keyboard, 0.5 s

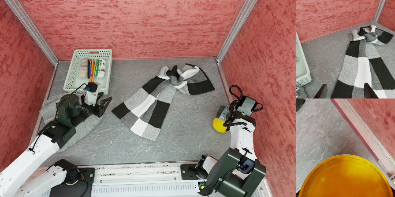R 415 762 339, 30 84 44, 84 -1 -54, 90. L -188 621 374, 51 35 79, 84 -2 -54, 48. Camera 868, 0 86 51, 100 0 0

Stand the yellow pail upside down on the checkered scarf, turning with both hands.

R> x6 L> a1 f4 s1
